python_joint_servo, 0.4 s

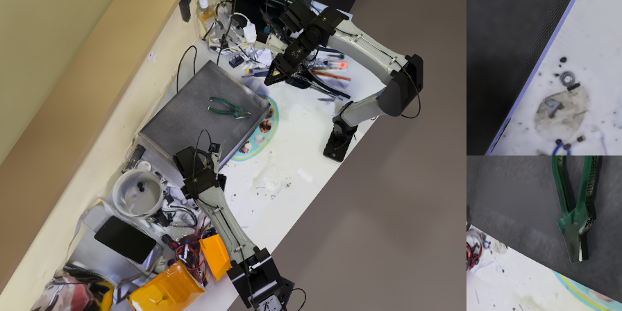R joints -18 74 70 -69 -44 -5, 277 -276 239, 41 60 -68, 5 -76 -64, 42. L joints -34 108 92 -62 12 41, 312 54 133, 4 -28 -96, -97 -22 3, 30. Camera 142 246 1198, 13 -27 -96, -90 -43 -1
right.servo_j([-0.315, 1.293, 1.224, -1.210, -0.776, -0.086])
right.gripper.move(0.042)
left.servo_j([-0.599, 1.890, 1.599, -1.082, 0.213, 0.723])
left.gripper.move(0.030)

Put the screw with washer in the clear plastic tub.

left.servo_j([-0.765, 1.776, 1.455, -1.019, 0.224, 0.709])
left.gripper.move(0.031)
